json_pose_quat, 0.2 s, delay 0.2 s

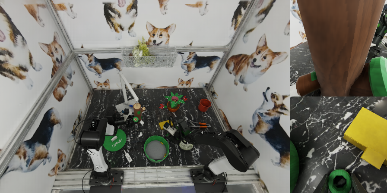R 255 -107 14, 36 45 -81, 79 -62 0, 36. L 340 119 134, 23 -97 -7, -97 -23 0, 51. Camera -129 70 893, 66 -1 -75, -2 -100 -1
{"right": {"position": [0.255, -0.107, 0.014], "rotation": [0.131, -0.857, -0.416, -0.275], "gripper": 0.036}, "left": {"position": [0.340, 0.119, 0.134], "rotation": [0.424, 0.573, -0.452, 0.536], "gripper": 0.051}}

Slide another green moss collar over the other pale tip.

{"right": {"rotation": [0.131, -0.857, -0.417, -0.274], "gripper": 0.030}, "left": {"gripper": 0.041}}
